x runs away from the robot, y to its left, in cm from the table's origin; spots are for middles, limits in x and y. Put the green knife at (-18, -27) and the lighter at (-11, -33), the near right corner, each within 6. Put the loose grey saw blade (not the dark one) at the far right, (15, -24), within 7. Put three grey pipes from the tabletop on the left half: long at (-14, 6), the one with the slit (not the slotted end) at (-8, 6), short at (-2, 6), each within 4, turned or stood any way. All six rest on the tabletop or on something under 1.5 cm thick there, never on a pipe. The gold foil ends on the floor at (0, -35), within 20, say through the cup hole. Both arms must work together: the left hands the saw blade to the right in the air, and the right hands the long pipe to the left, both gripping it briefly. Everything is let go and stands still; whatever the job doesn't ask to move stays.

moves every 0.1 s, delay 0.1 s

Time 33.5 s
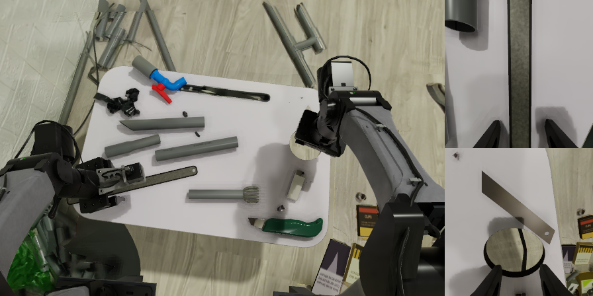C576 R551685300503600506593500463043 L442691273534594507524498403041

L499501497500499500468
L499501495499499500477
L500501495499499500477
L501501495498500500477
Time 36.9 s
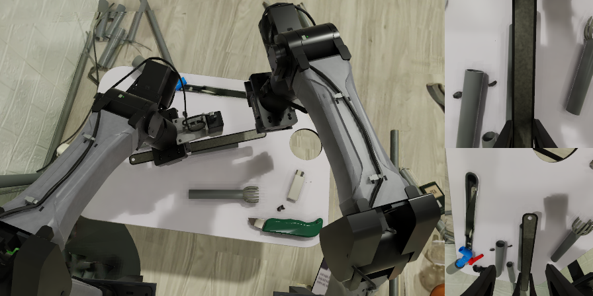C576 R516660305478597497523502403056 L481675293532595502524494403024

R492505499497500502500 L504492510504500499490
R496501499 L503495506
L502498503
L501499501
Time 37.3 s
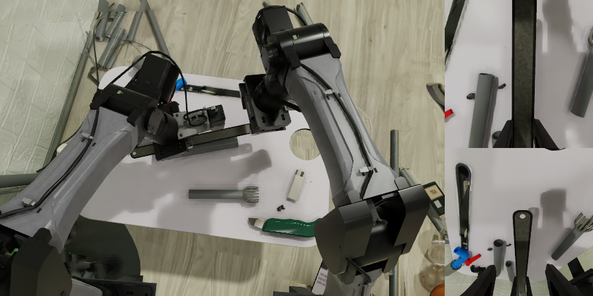C576 R514662305476597494522500403056 L482672296533594506524498403024

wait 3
R499509499
R496519499
R494530498
R491535502
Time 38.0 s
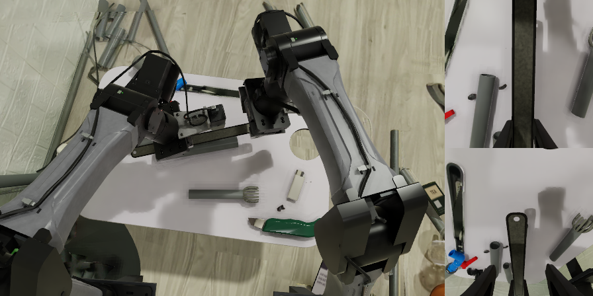C576 R514665303476597491522496403056 L482672296533594506524498403024

R490529506505500501500
R491523510506500501500
R493514511506500501500
R496508510505501501500
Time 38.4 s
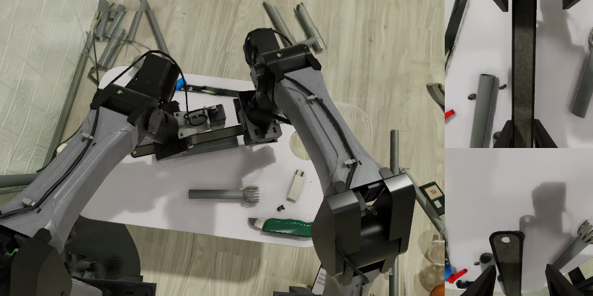C576 R512673301477597490523495403056 L482672296533594506524498403024

R498507508504501501500
R499507505503500500500
R499506504
R499505505
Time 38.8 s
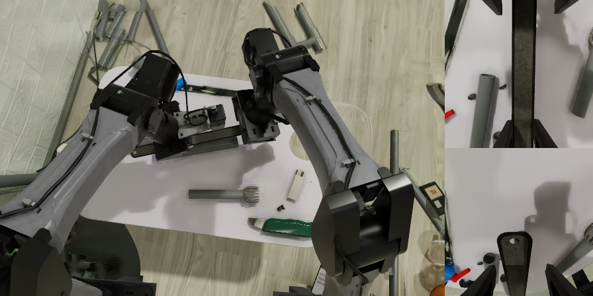C576 R511674302476597492523497403056 L482672296533594506524498403024

R500504504
R500503503
R500502501
hold
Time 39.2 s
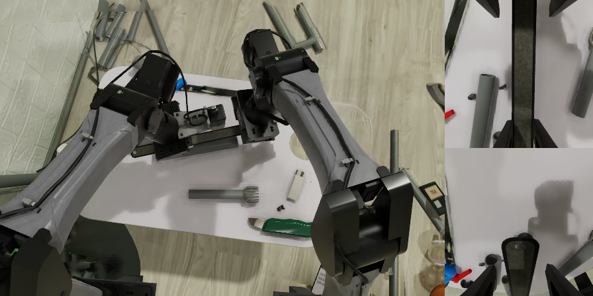C576 R511675303476597493523499403056 L482672296533594506524498403024

hold
hold
hold
hold
R501500500500500500460
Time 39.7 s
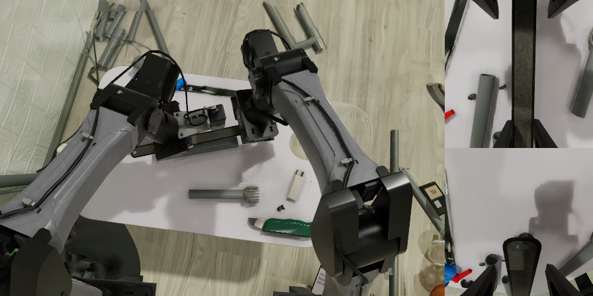C576 R510675304476597494523499403056 L482672296533594506524498403024

R501499500500500500460
R501499500500500500462
R501499500500500500476
R501499500500500500476
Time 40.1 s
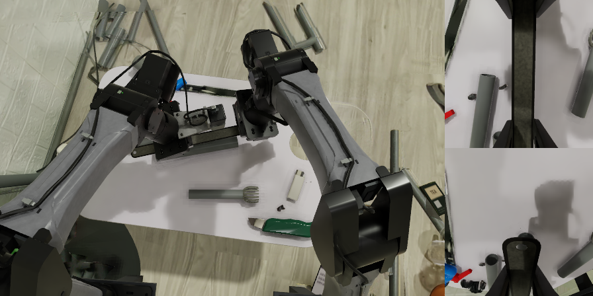C576 R510675304476597494523499403024 L482672296533594506524498403024

R501499500500500500476
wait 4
L500500500500500500533
L500500500500500500533
L500500500500500500527
hold
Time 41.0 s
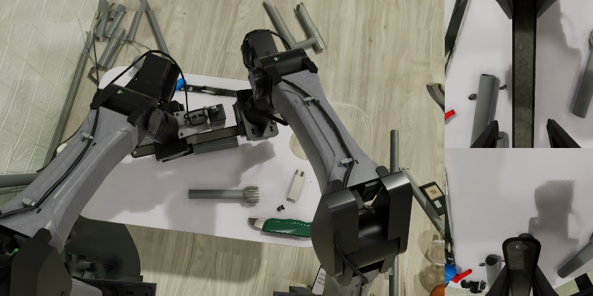C576 R511675304476597494523500403024 L482672296533594507524498403055

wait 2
L496492499
L492483498
L487473497
L483465493
R511500502 L480466490
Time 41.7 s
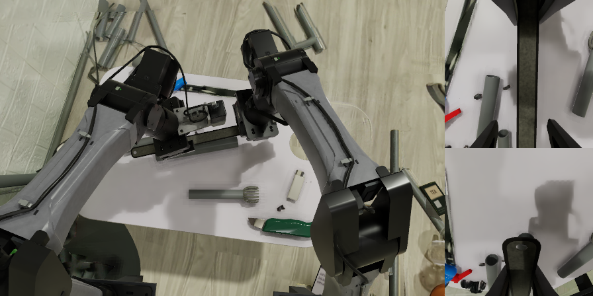C576 R511675304476597494523500403024 L482669298533594508525499403056

R522500505 L482466488
R538502515500506500490 L487475487
R551504525499512500490 L491482488
R556507536499519500490 L493488489
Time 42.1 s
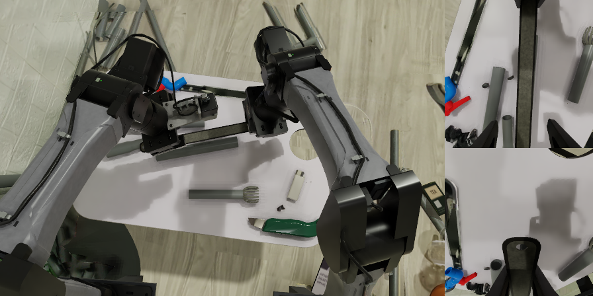C576 R518675306475597496519500402024 L478663297532594508525499403056

R554512544499524500490 L494488491
R542523537498522500490 L495488493
R531531528497519500490 L495488493
R516532516497512500490 L496489495
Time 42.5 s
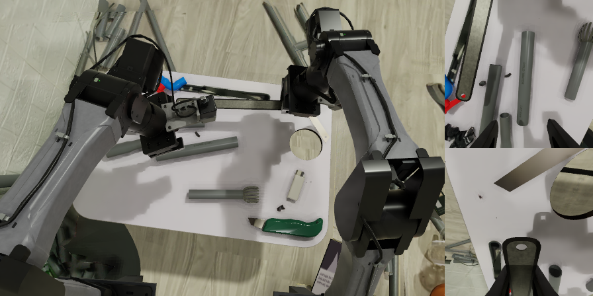C576 R536678319475597502496501400024 L477662296532595506525498403056

R505530513500507500490 L498491496
R500523512502504500490 L500496498
R500521510502503500490
R500521507
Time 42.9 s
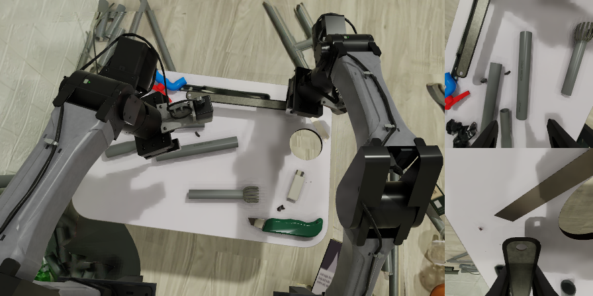C576 R539684321475597502489499401024 L476660295533594507524499403056

R500521505
R500518503 L501505500500500502500
R500515503 L502509500499501505500
R500514503 L503515500498501508500
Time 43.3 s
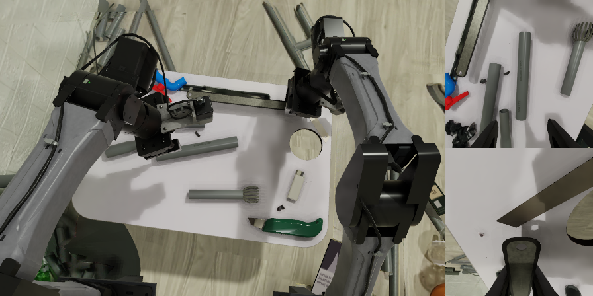C576 R539686322475597502488499401024 L476660295533594507524499403056

R500513503 L502521501497501512500
R500513502500501500516 L504529500496501516500
R500512501500501500516 L503536500495501519500
R500507501500501500515 L501538499495499520496
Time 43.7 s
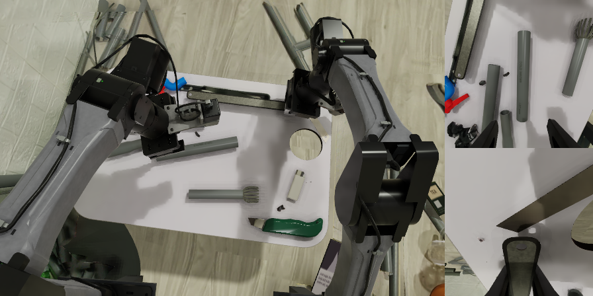C576 R539689322475597502488499401032 L478662295527596506520500402056

R499503502 L499535500495499520500
L498531501496498519500
L497529502497498518500
L496526500497498516500
